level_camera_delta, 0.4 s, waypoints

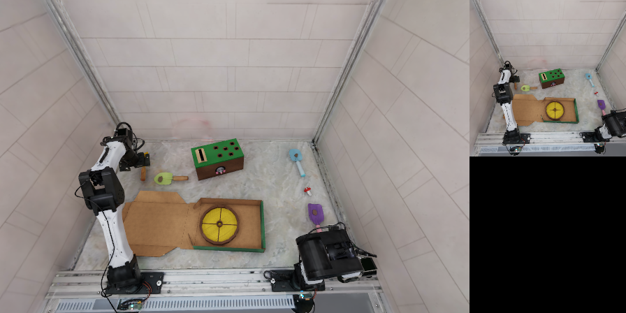R 386 879 277, 3 58 81, -100 1 4, 59. L -486 821 616, -8 97 23, -96 -1 -27, 92. Camera 893, 1 77 64, 100 -1 0

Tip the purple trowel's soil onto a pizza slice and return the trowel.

R495506501500499503501 L500500500500500500501
